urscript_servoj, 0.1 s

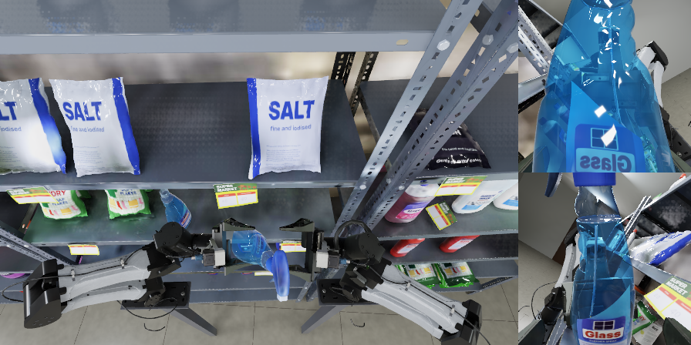R joints 54 18 13 28 -39 -19, 37 -78 686, -8 95 29, 84 -9 53, 92. L joints -65 48 20 38 30 30, 55 -2 663, -9 -98 15, -83 -1 -56, 81. Camera -192 -24 1358, 55 0 -83, -2 -100 -1
servoj([0.9454, 0.3173, 0.2244, 0.4818, -0.6748, -0.3387]) # right
rq_move(0) # right
servoj([-1.1303, 0.8425, 0.3558, 0.6596, 0.5216, 0.5183]) # left
rq_move(30) # left

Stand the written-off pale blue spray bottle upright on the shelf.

servoj([0.9474, 0.3173, 0.2244, 0.4818, -0.6718, -0.3406]) # right
servoj([-1.1281, 0.8381, 0.3817, 0.6479, 0.5146, 0.5157]) # left
rq_move(144) # left
